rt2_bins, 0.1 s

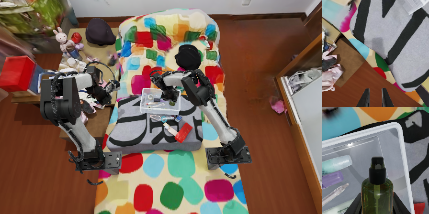R 382 -79 67, 8 -30 -95, -37 -90 25, 38. L 325 300 174, 11 -16 -98, -77 -64 1, 17. Camera -174 21 996, 48 -2 -88, -4 -100 0

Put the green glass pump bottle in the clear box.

0 128 128 125 128 128 128 183 128 128 128 128 128 128 210
